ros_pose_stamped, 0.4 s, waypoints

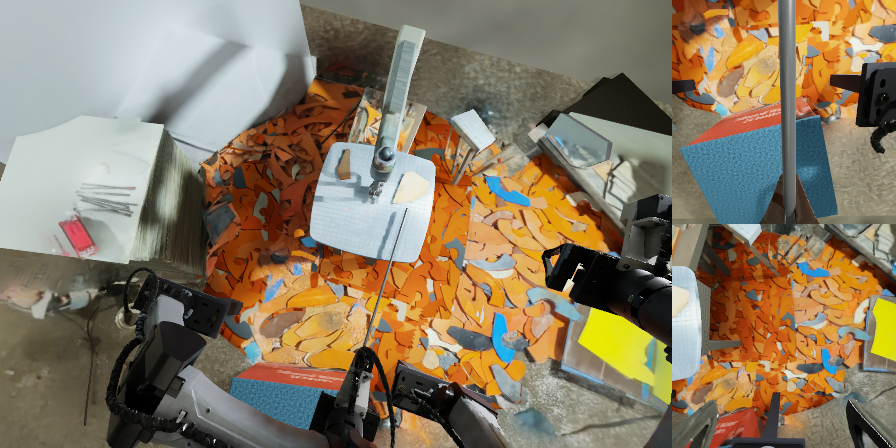R 279 -350 200, 46 1 -89, 2 -100 0, 93. L -39 -105 9, 16 -2 -99, -1 -100 2, 4. Camera 109 -34 655, 25 8 -97, 32 -95 0
right_pose: {position: {x: 0.2789, y: -0.3501, z: 0.2005}, orientation: {x: -0.972, y: -0.010, z: -0.236, w: 0.004}}
right_gripper: {position: 0.0932}
left_pose: {position: {x: -0.0392, y: -0.1046, z: 0.0087}, orientation: {x: 0.997, y: -0.005, z: 0.079, w: 0.008}}
left_gripper: {position: 0.0037}

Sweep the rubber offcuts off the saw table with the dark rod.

right_pose: {position: {x: 0.2789, y: -0.3500, z: 0.2005}, orientation: {x: -0.972, y: -0.010, z: -0.236, w: 0.004}}
left_pose: {position: {x: -0.0423, y: -0.1047, z: 0.0063}, orientation: {x: 0.997, y: -0.007, z: 0.075, w: 0.006}}
left_gripper: {position: 0.0000}
